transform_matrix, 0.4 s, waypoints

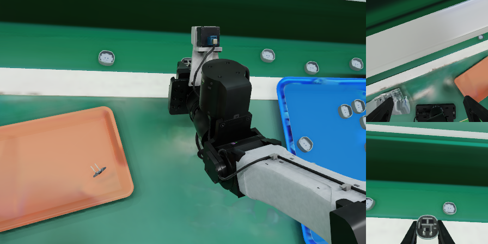R 384 -86 67, 79 30 -54, 39 -92 5, 28. L 189 353 302, 47 -1 -88, 0 -100 1, 94. Camera 0 1 705, 40 -15 -90, 25 -93 26
right matrix: 0.480 0.388 0.787 0.384 0.251 -0.920 0.300 -0.086 0.841 0.054 -0.539 0.067; gripper: 0.028
left matrix: 0.883 -0.002 0.470 0.189 0.001 -1.000 -0.006 0.353 0.470 0.006 -0.883 0.302; gripper: 0.094

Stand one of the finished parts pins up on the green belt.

right matrix: 0.420 0.355 0.835 0.421 0.149 -0.935 0.322 -0.071 0.895 -0.011 -0.446 0.044; gripper: 0.017
left matrix: 0.883 -0.003 0.470 0.189 0.000 -1.000 -0.006 0.353 0.470 0.006 -0.883 0.302; gripper: 0.095
